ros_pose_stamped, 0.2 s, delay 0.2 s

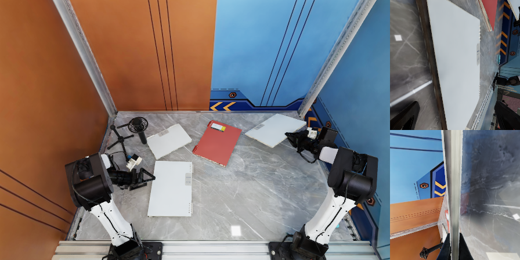R 497 -388 102, 78 47 -41, -33 -24 -91, 9. L 276 293 49, 14 -82 -55, -9 -56 82, 94. Camera -111 77 890, 63 0 -77, 0 -100 0
right_pose: {position: {x: 0.4971, y: -0.3883, z: 0.1020}, orientation: {x: -0.737, y: 0.400, z: -0.277, w: 0.469}}
right_gripper: {position: 0.0086}
left_pose: {position: {x: 0.2762, y: 0.2930, z: 0.0493}, orientation: {x: 0.880, y: -0.005, z: 0.085, w: 0.468}}
left_gripper: {position: 0.0938}

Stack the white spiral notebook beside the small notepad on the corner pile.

right_pose: {position: {x: 0.4943, y: -0.3960, z: 0.0827}, orientation: {x: -0.734, y: 0.419, z: -0.275, w: 0.458}}
right_gripper: {position: 0.0022}
left_pose: {position: {x: 0.2637, y: 0.2647, z: 0.0444}, orientation: {x: 0.873, y: 0.025, z: 0.049, w: 0.485}}
left_gripper: {position: 0.0940}
